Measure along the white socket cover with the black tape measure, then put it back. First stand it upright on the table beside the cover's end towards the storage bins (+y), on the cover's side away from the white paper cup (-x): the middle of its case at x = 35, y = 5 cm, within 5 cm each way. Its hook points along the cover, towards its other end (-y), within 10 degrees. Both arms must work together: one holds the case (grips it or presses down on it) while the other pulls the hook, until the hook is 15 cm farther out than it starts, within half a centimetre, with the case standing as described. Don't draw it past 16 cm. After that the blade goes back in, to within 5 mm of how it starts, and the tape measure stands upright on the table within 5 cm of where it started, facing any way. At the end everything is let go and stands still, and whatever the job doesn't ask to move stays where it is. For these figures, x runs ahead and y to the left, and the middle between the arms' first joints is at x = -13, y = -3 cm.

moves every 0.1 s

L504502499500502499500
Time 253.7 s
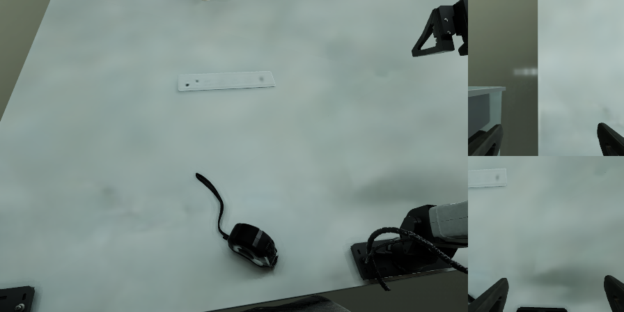C554 R595568359491590542599502517094 L375565330494587548599499515094

L508503498501504499500
L520508496502510497500
L531509494504515496500
L542508493507520494500
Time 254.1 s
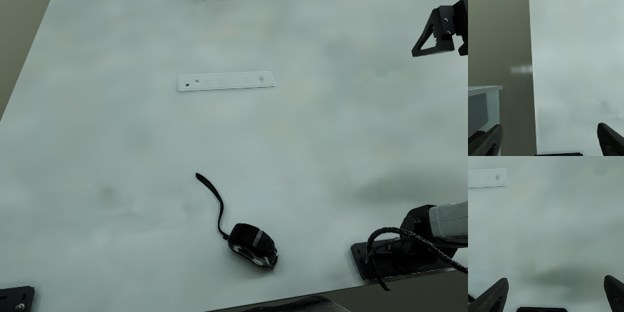C554 R595568359491590542599502517094 L379570328500589546600496508094

L547506493509523493500
L539503495509519494500
L540504496509520493500
L542506497509521493500
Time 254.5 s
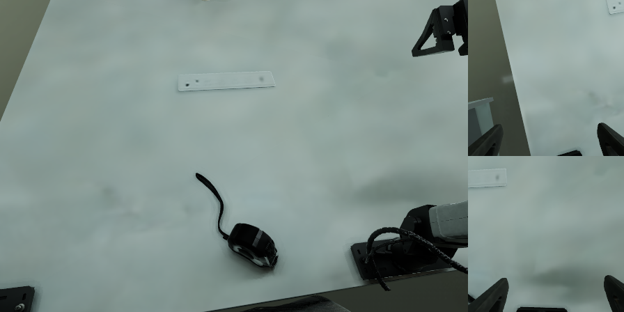C554 R595568359491590542599502517094 L391575325513586549599491489094

L538505497508519493500
L540504496508520493500
L542504495509521492500
L538504495508519493500
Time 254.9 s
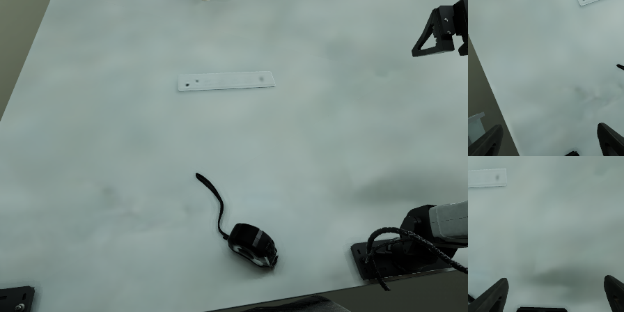C554 R595568359491590542599502517094 L401579323527584548595486471094

L540504494508520492500
L542504495509521492500
L538503495508519492500
L539503494508519492500
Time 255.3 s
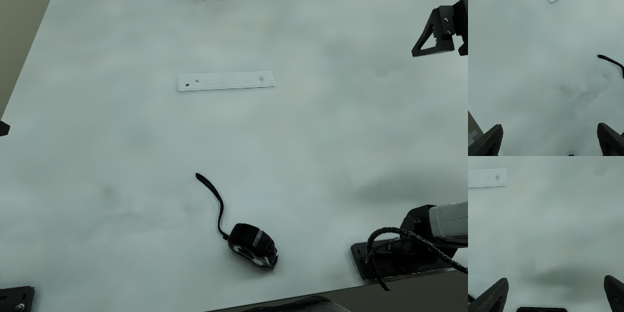C554 R595568359491590542599502517094 L412584321539581544587483454094

L541503494509520491500
L538503493508519492500
L539503493508519491500
L542503494509520490500
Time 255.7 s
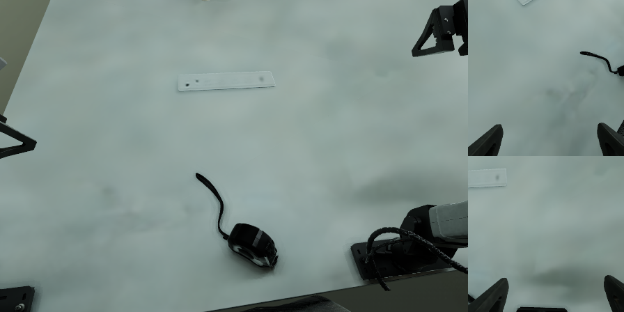C554 R595568359491590542599502517094 L422589319551577539576480439094

L538502494508518491500
L539502493508519490500
L541501494509520490500
L537501493508519491500
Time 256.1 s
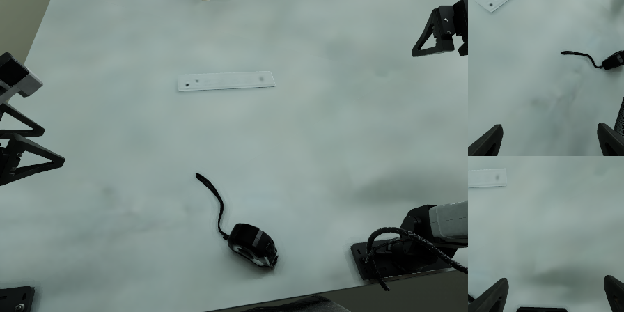C554 R595568359491590542599502517094 L433593316562572531563479425094

L539501493508520490500
L541503494508521490500
L537505493506519491500
L539506493505520490500
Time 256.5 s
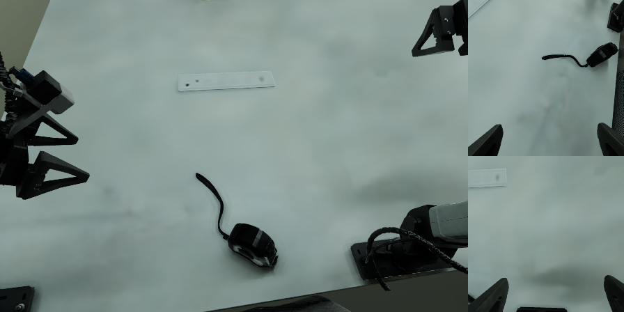C554 R595568359491590542599502517094 L443597314570567523547479414094

L541505493506521489500
L538504493506519490500
L539505491506520490500
L541504491507521489500
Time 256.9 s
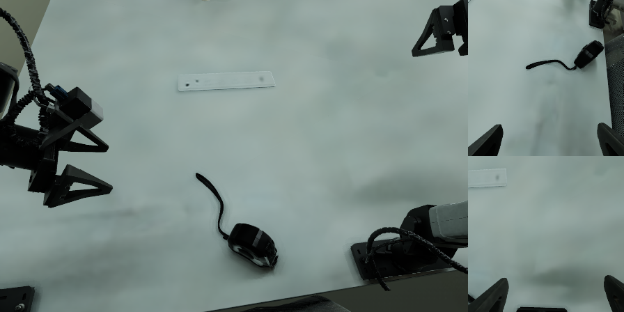C554 R595568359491590542599502517094 L453601312577563512531480407094

L537503491506519490500
L538505490505520490500
L540504490506521489500
L536504490505519490500
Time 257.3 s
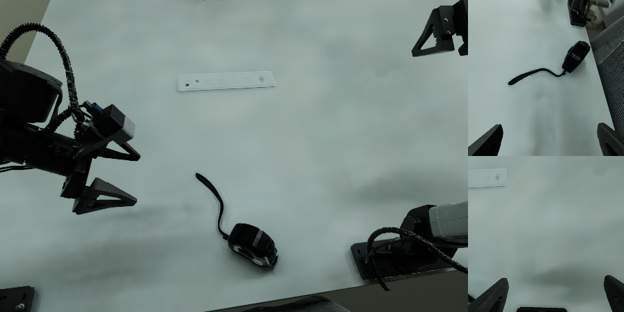C554 R595568359491590542599502517094 L463605311581559501515482403094

L537504489506521490500
L540503489506522488500
L536501490505520489500
L539498491506521488500
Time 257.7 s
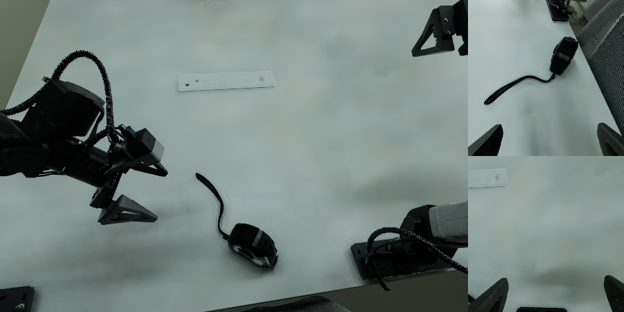C554 R595568359491590542599502517094 L473613307582556485495482402094

L543492493508522486500
L540491494507520487500
L539495492506521487500
L536495492506520488500
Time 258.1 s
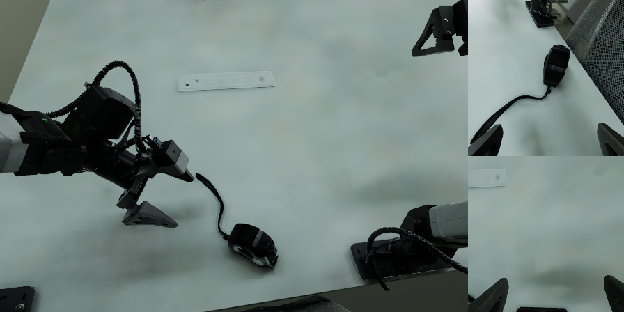C554 R595568359491590542599502517094 L484616306582551474477488404094

L536496492505520488500
L526493492504515490500
L522493492503514491500
L520492492502513491500
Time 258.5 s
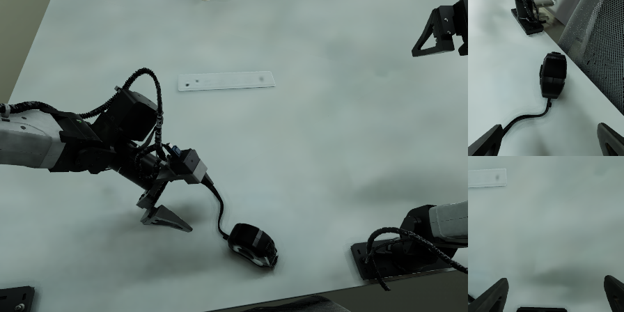C554 R595568359491590542599502517094 L491618305580549466464494407094

L521494493501513492500
L517496492500511493500
L514496492500510494500
L513495492499509494500
